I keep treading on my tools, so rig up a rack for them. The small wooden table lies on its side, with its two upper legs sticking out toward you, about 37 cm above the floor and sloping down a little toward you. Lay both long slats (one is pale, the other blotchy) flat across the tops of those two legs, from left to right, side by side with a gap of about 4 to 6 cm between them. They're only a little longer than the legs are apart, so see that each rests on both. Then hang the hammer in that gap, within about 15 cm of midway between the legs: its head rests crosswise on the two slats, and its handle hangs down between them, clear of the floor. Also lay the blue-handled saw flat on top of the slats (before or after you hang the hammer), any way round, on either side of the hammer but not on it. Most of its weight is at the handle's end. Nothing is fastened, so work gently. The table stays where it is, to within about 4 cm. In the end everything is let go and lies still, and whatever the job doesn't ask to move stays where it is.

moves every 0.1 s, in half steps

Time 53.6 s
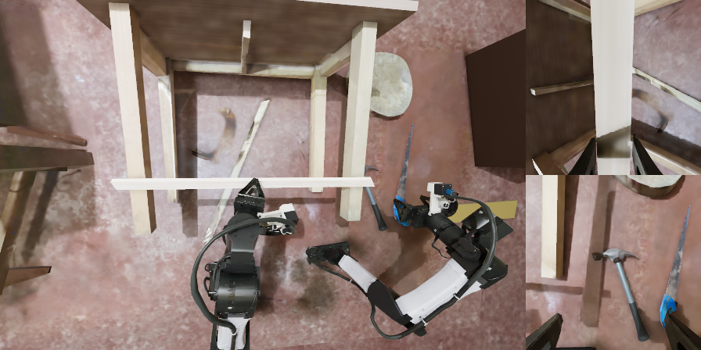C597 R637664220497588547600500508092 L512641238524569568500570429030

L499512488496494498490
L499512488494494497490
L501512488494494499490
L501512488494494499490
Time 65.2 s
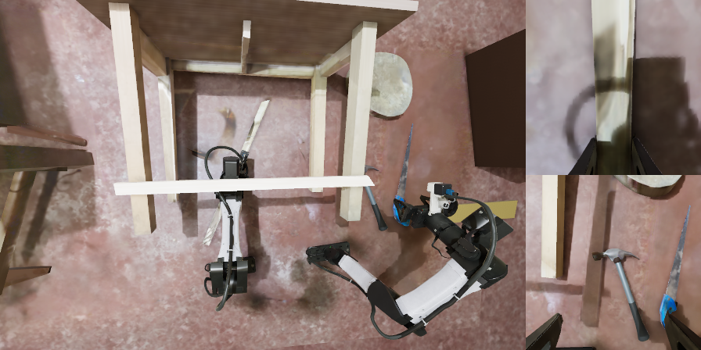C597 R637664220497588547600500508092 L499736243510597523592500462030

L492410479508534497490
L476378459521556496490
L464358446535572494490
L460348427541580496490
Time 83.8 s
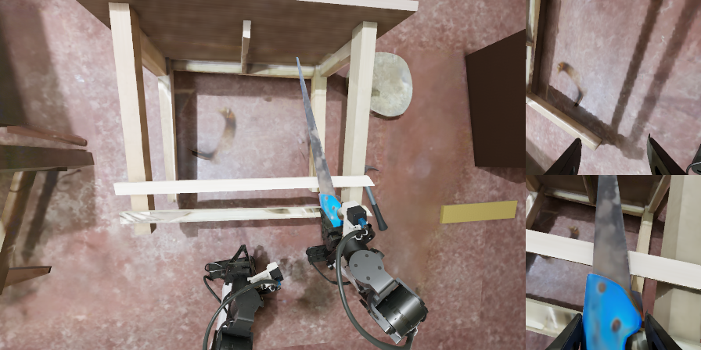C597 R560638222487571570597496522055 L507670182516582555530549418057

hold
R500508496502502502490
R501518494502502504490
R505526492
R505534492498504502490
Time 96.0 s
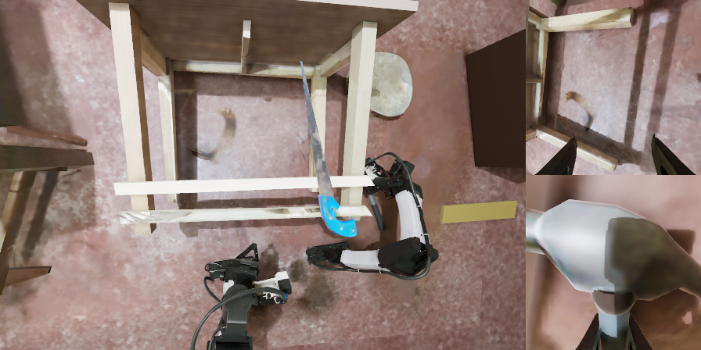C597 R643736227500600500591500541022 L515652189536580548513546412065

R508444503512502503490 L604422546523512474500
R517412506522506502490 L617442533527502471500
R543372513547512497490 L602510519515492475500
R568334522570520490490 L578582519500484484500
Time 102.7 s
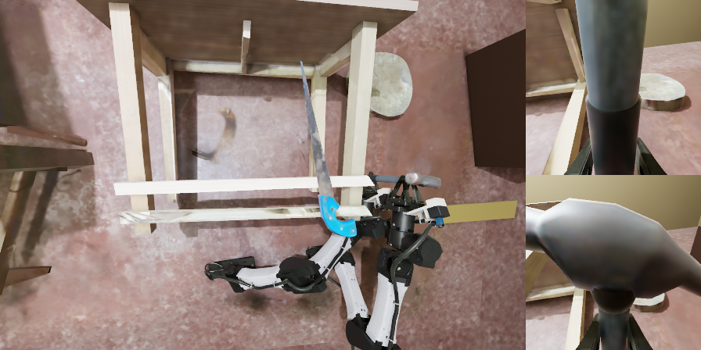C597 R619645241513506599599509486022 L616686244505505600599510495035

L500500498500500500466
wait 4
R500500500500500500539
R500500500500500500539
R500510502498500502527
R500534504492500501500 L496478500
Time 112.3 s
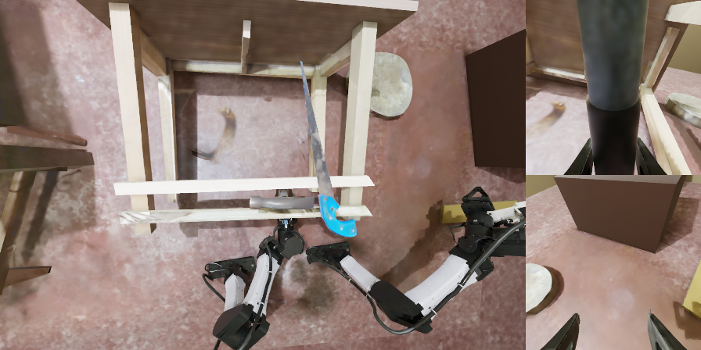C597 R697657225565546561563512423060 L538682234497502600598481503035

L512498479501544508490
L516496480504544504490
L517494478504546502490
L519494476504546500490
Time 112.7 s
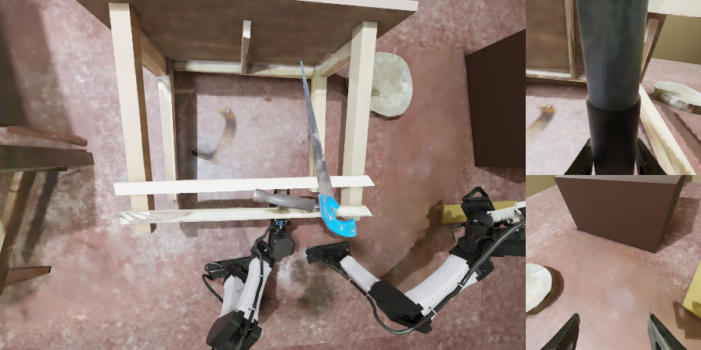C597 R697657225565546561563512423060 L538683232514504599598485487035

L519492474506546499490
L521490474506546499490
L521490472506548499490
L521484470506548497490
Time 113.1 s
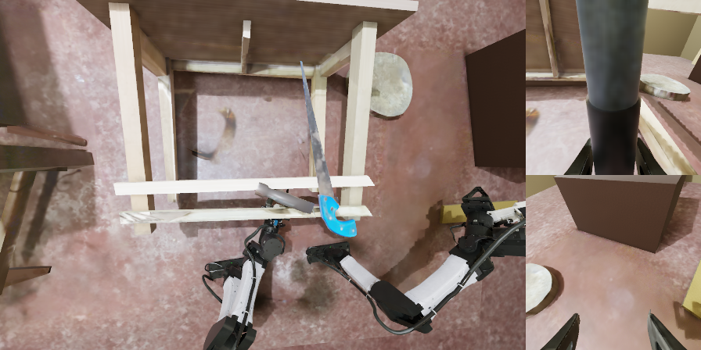C597 R697657225565546561563512423060 L538684230531505595594485470035

L522484466506548497490
L522486466506548497490
L522486466506548497490
L522488466506548497490
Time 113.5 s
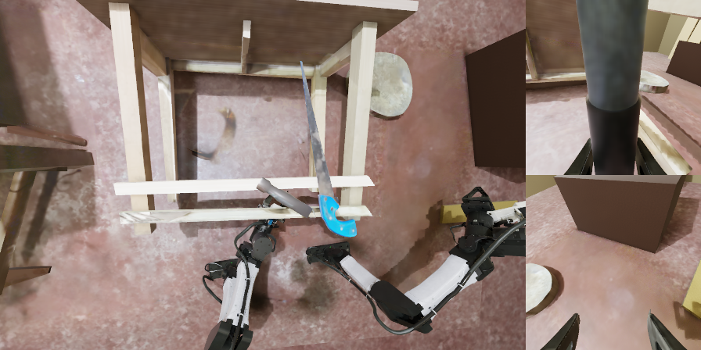C597 R697657225565546561563512423060 L538684229546505588588485455035

L520486464506548497490
L520486462506548497490
L518484462506548497490
L518486462508548497490
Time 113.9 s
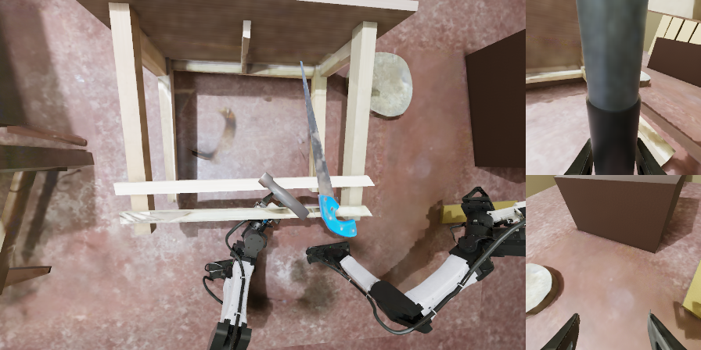C597 R697657225565546561563512423060 L538684227559505581580483442035

L516486464508548499490
L516488466508548499490
L516492468506548499490
L517490472506548499490
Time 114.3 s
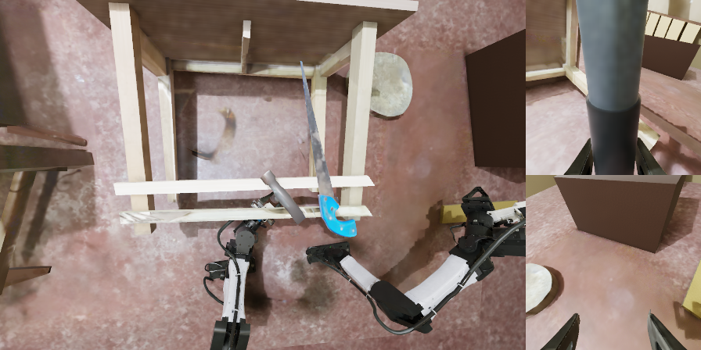C597 R697657225565546561563512423060 L537686224573505568568482429035

L515482475510548499490
L512474479514548498490
L510470481516548498490
L510476481516546500490
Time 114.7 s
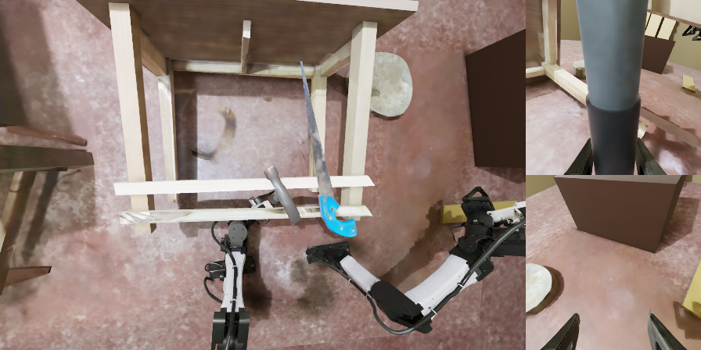C597 R697657225565546561563512423060 L536686223583504555555481418035

L508484481514546500490
L506490487512542501490
L503494490512540501490
L503496494510534501490
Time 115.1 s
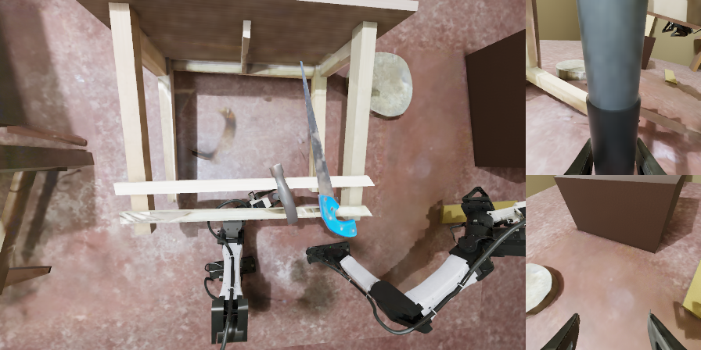C597 R697657225565546561563512423060 L536687224590503543543483411035

L501502494510530499490
L501500494510524499490
L500500496508518499490
L501496494504514500490
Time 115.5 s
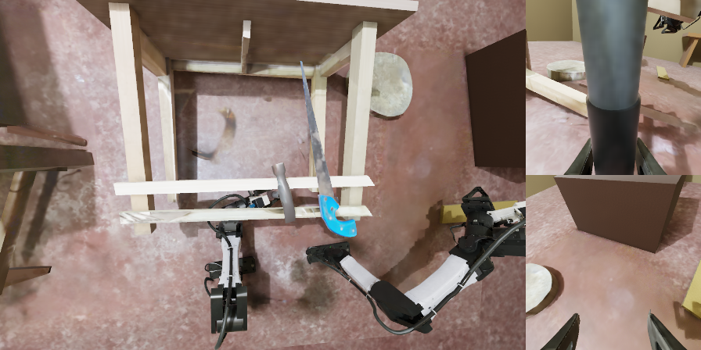C597 R697657225565546561563512423060 L536689225593502536535485408035

L501492494504512500490
L501488492506510499490
L501486492508510499490
L501488492506510499490
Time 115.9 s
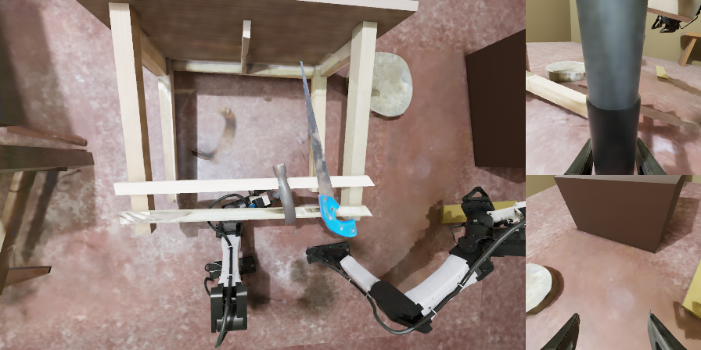C597 R697657225565546561563512423060 L536689225594502534534486407035

L499492492502510498490
L499494494502508500490
L500496496
hold
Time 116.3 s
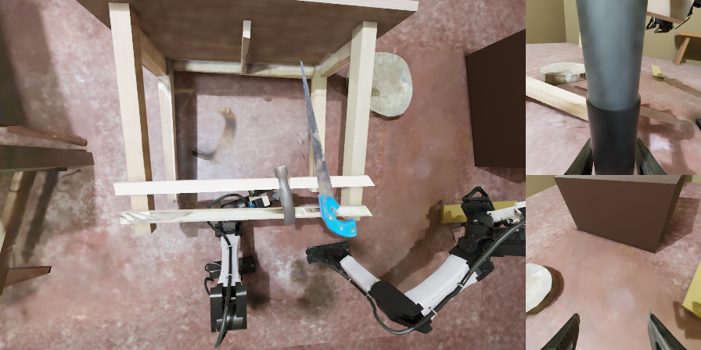C597 R697657225565546561563512423060 L536688224595501531531487406035

hold
hold
hold
hold
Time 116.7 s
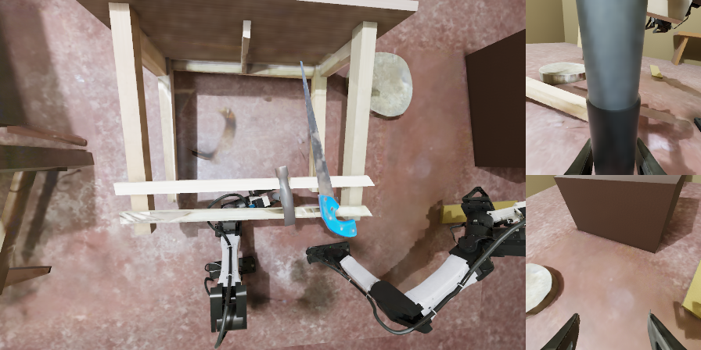C597 R697657225565546561563512423060 L536688224595501530530487406035

hold
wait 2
L494500499
L490502497506500501490
L490508499
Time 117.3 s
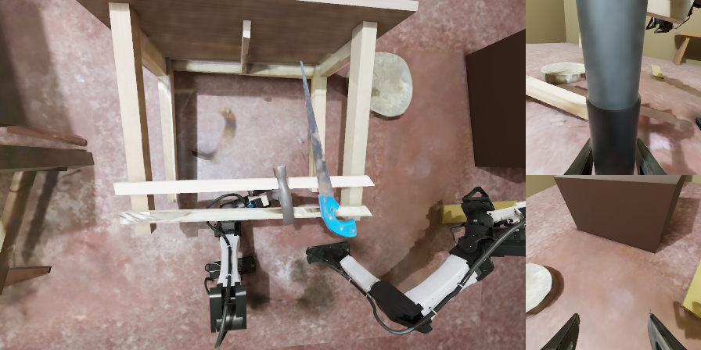C597 R697657225565546561563512423060 L535688224595501531531488406035

L492516499
L496530498
L498538498
L500540496494502499490
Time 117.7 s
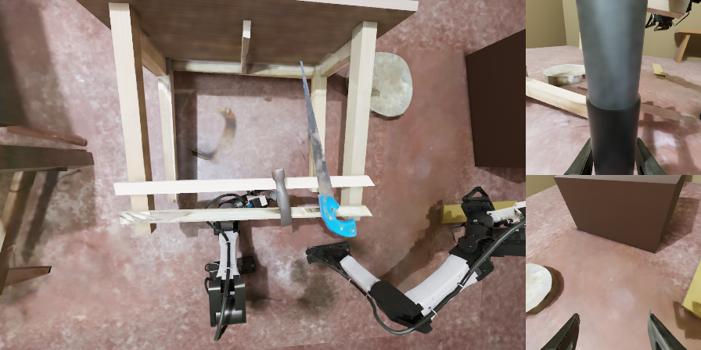C597 R697657225565546561563512423060 L534690225595500531531492405035

L501542492494502499490
L502540486492500499490
L502540482492500501490
L500538478490500501490
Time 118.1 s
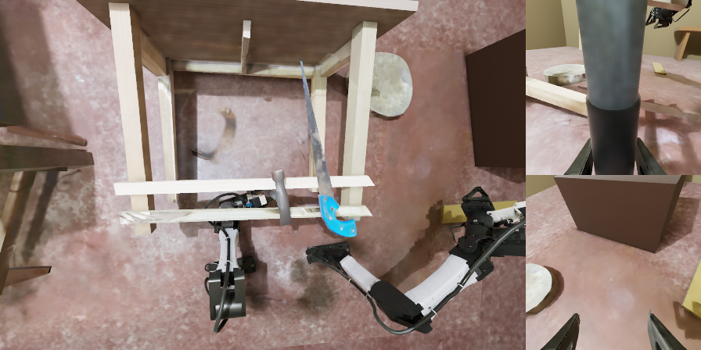C597 R697657225565546561563512423060 L534692226595500530530493405035

L500540478490500499490
L500538480488500499490
L502536480484500498490
L502532482482500498490
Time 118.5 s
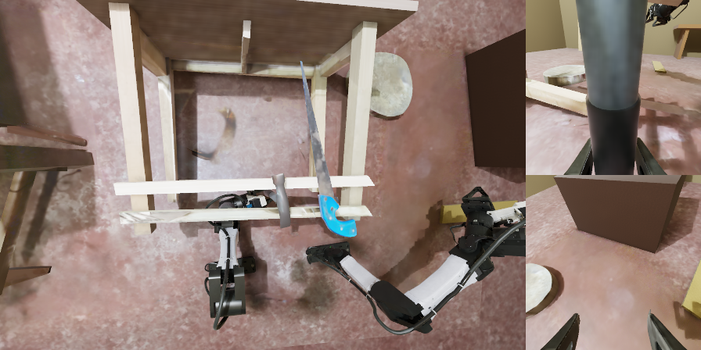C597 R697657225565546561563512423060 L534694225595500530530496405035

L500530482484500498490
L500530484484498498490
L502530484484498498490
L501524488486500498490
L501512494490500499490
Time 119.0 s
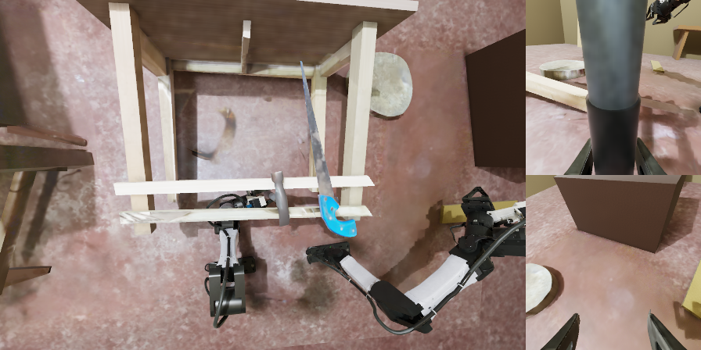C597 R697657225565546561563512423060 L534697223595501530530491405035

L500506496
L500504496
L500506502
L499506506
L501508506
L501510508
L499510508
L499510508
L501510508
L499510508
L499510508
L499510508
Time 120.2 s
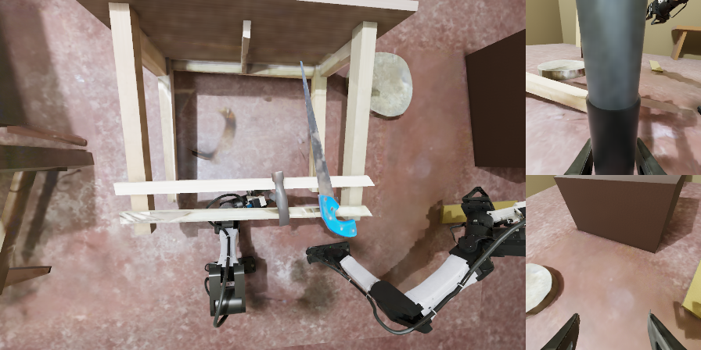C597 R697657225565546561563512423060 L534697223596501528528491404035

L499510508
L499510506
L499510506
L499510506496496500490
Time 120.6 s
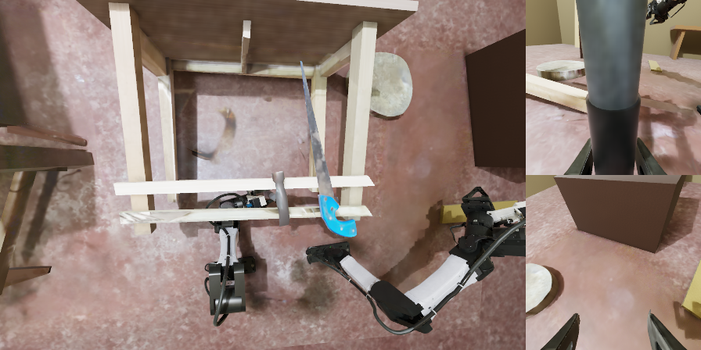C597 R697657225565546561563512423060 L534697223596501528528492404035

L499510506496496500490
L498510504496496500490
L500510504494496499490
L500510504494496499490
L498510504494496499536
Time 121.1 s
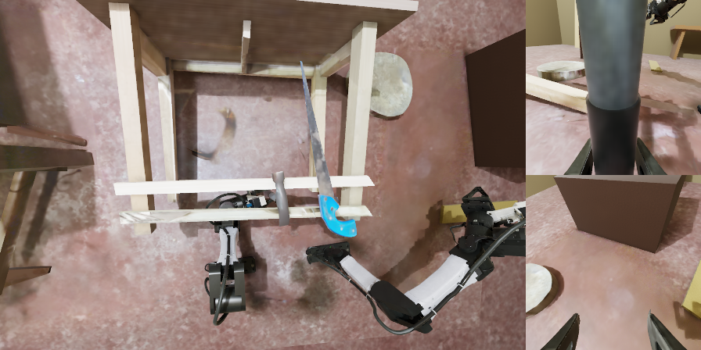C597 R697657225565546561563512423060 L534697223596500528528492404038

L500510504494496499536
L500508502496496500528
hold
L501496492
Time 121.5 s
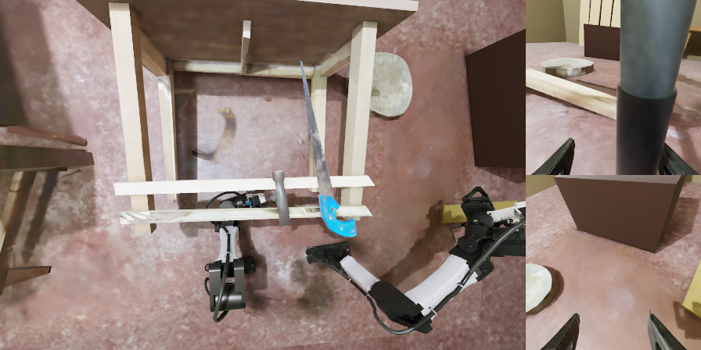C597 R697657225565546561563512423060 L534698225595501531531489405069

L503496492
L503496490
L503496492
L501496492
L501496494
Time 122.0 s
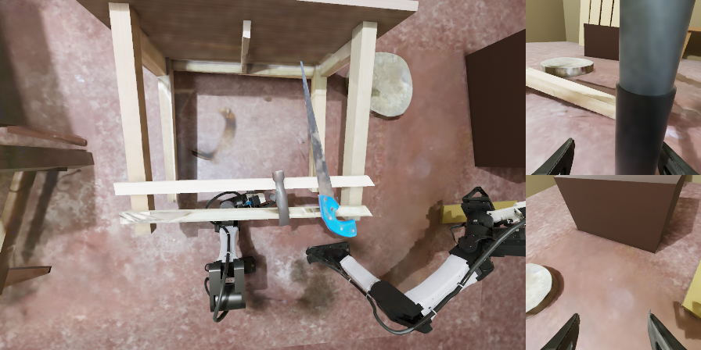C597 R697657225565546561563512423060 L534699225595501531531489405069

L501496494
L485494488
L468494480502504500500
L431494484504494500500
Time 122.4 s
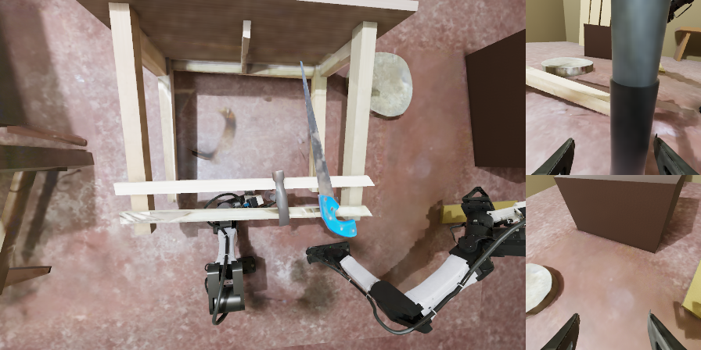C597 R697657225565546561563512423060 L532698223595501531531489406069

L407498490502482500500
L389500506502456502500
L383500521502438504500
L394498534501426506500
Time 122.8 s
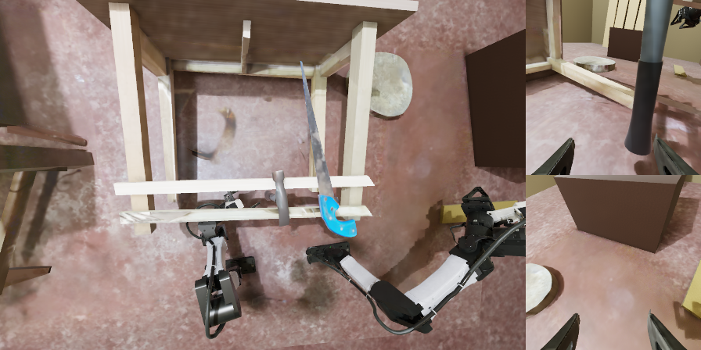C597 R697657225565546561563512423060 L515698223588501548548487413069

L405500544501418508500
L413502541501418508500
L411502540501416510500
L428504530501434508500
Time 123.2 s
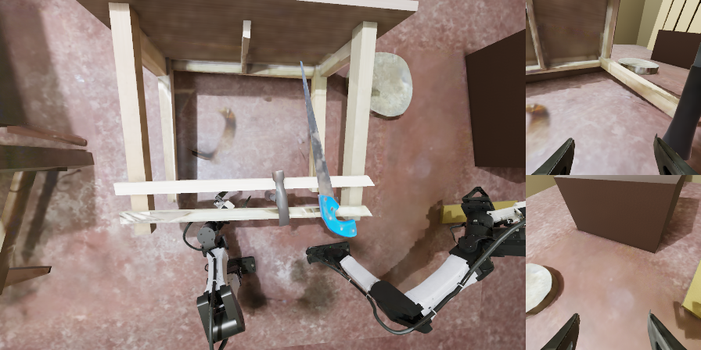C597 R697657225565546561563512423060 L504698227563504577577488437069

L445502520503450508500
L466504512501470506500
L479502510501482506500
L489500507504490504500
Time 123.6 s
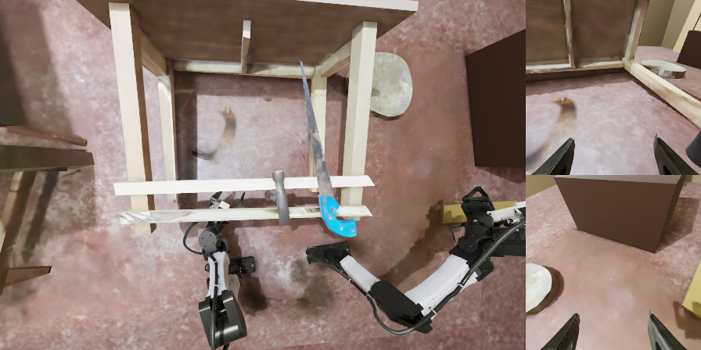C597 R697657225565546561563512423060 L497698229547505588588490454069

L493502505502494504500
L498504504
L498504504
L500504504
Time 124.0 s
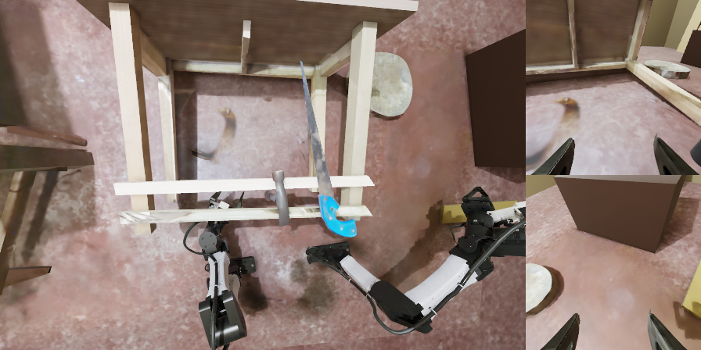C597 R697657225565546561563512423060 L497698229545505589589491456069

L502504502
hold
hold
hold
